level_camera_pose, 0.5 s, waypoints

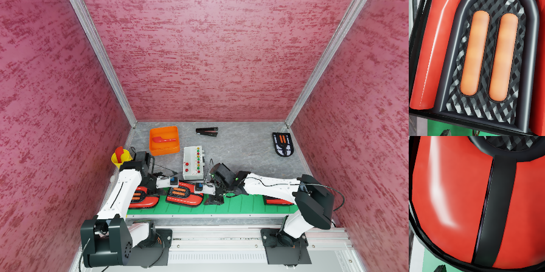R 15 805 276, -60 79 -9, -5 7 100, 50. L -176 770 303, 43 90 5, 2 4 -100, 40. Camera 892, 1 77 64, 100 -1 0
R504701319440579491495507600050 L456692326543590505502504400040

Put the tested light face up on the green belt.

R497703325429571500497497600050 L458700324550587500500500400040
